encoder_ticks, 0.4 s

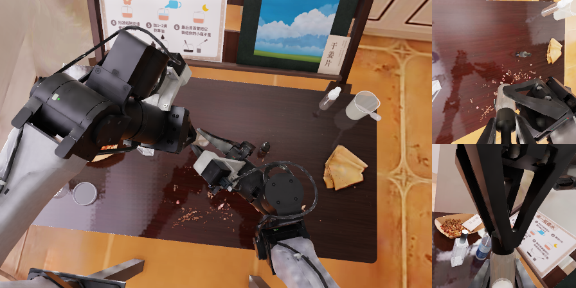R joints 19 89 26 61 -38 -26, 330 -1 178, 54 84 -2, 78 -49 40, 25. L joints -24 97 99 -70 20 -22, 325 21 217, 16 -44 -88, -15 -90 42, 22. Camera 179 -53 760, 24 3 -97, 14 -99 0
2266,3061,2345,2743,1613,1752,25,1771,3157,3172,1248,2277,1798,22

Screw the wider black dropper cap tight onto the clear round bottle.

2266,3061,2345,2739,1613,1759,19,1766,3157,3174,1249,2267,2456,16
